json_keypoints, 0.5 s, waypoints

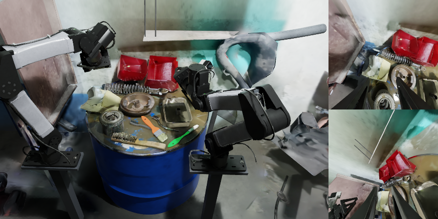R 302 -168 224, 94 31 -10, 8 -51 -86, 32. L 307 169 250, 70 14 -70, 27 -96 8, 59. Camera -614 -133 790, 77 3 -64, 3 -100 0
{"right": {"points": [188.4, -205.6, 236.1, 299.6, -154.6, 246.9, 303.7, -181.0, 201.9]}, "left": {"points": [222.6, 152.3, 333.4, 317.4, 130.9, 252.8, 296.4, 206.7, 246.5]}}

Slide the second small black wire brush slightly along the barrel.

{"right": {"points": [187.6, -171.8, 232.3, 277.8, -98.3, 193.0, 289.2, -142.9, 169.7]}, "left": {"points": [222.4, 152.3, 333.7, 317.3, 130.6, 253.1, 296.0, 207.0, 246.7]}}
